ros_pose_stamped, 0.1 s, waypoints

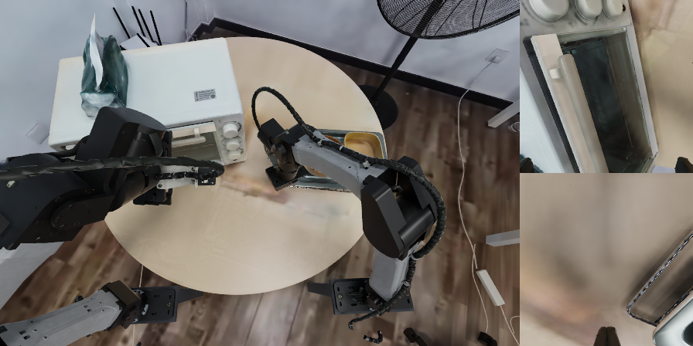R 317 -96 34, -2 0 -100, 40 -92 0, 2. L 272 166 291, 60 -7 -80, -79 11 -61, 93. Camera 51 -4 722, 40 -3 -91, -4 -100 1
right_pose: {position: {x: 0.3167, y: -0.0961, z: 0.0336}, orientation: {x: -0.979, y: -0.206, z: 0.009, w: 0.000}}
right_gripper: {position: 0.0021}
left_pose: {position: {x: 0.2720, y: 0.1662, z: 0.2914}, orientation: {x: -0.623, y: 0.714, z: -0.238, w: 0.214}}
left_gripper: {position: 0.0927}

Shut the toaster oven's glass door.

right_pose: {position: {x: 0.3163, y: -0.0984, z: 0.0186}, orientation: {x: -0.979, y: -0.204, z: 0.008, w: -0.001}}
right_gripper: {position: 0.0023}
left_pose: {position: {x: 0.2712, y: 0.1669, z: 0.2907}, orientation: {x: -0.626, y: 0.713, z: -0.239, w: 0.208}}
left_gripper: {position: 0.0929}
